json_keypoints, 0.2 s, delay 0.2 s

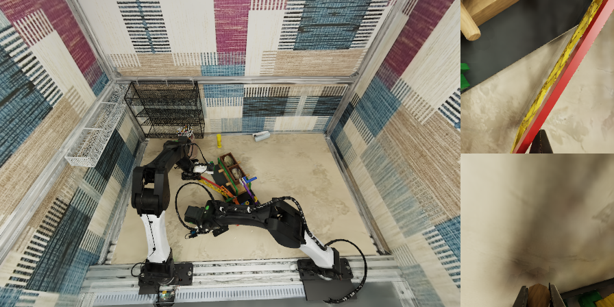R 194 102 27, 33 -11 -94, 87 41 26, 19. L 393 204 72, -3 -35 -94, -100 9 -1, 0. Camera -111 61 889, 62 -2 -78, -3 -100 0
{"right": {"points": [155.1, 114.7, 139.7, 177.4, 93.7, 22.0, 211.4, 109.8, 32.0]}, "left": {"points": [395.8, 245.2, 184.3, 382.8, 204.7, 71.7, 402.7, 202.9, 71.8]}}

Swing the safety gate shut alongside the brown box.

{"right": {"points": [155.2, 114.7, 139.8, 178.7, 94.4, 22.5, 210.0, 109.1, 31.7]}, "left": {"points": [427.8, 218.4, 188.9, 413.3, 178.6, 76.1, 433.3, 177.1, 75.9]}}
